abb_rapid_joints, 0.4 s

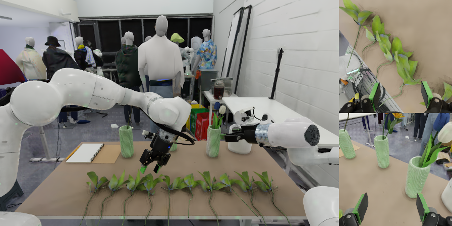R joints -107 57 103 -145 -143 180 85, 496 -288 218, 75 57 -35, 60 -80 -1, 83. L joints -1 27 -54 -98 27 84 -102, 381 72 95, -19 46 -87, 60 -65 -47, 72. Camera -304 -32 606, 94 1 -33, 1 -100 -1
T_ROB_R: MoveAbsJ [-107.1,56.9,103.4,-145.3,-143.2,180.4,85.2], vmax, fine, tool0;
T_ROB_R: g_MoveTo 83.2;
T_ROB_L: MoveAbsJ [-1.3,27.3,-53.8,-98.4,27.2,84.2,-101.8], vmax, fine, tool0;
T_ROB_L: g_MoveTo 71.8;

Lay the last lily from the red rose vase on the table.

T_ROB_L: MoveAbsJ [7.7,12.9,-53.8,-107.3,20.0,86.5,-91.0], vmax, fine, tool0;
T_ROB_L: g_MoveTo 82.9;
